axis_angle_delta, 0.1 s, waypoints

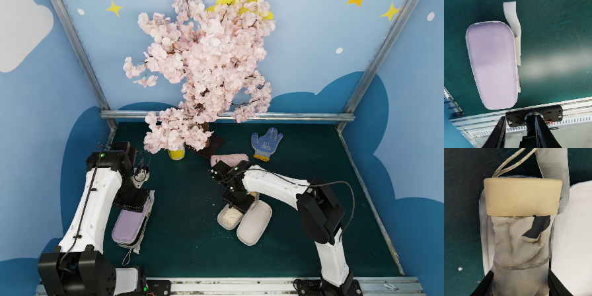R 278 -22 48, 7 -7 -99, -59 -81 2, 49. L 208 316 178, -1 0 -100, -21 -98 0, 31. Camera -122 67 891, 63 -3 -78, -1 -100 3

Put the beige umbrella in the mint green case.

right position: -0.1 0.0 -0.9; rotation: 0.26 0.64 -0.73 0.6; gripper: 4.3
left position: 0.0 0.0 0.1; rotation: -0.99 -0.02 -0.13 0.7; gripper: 3.0
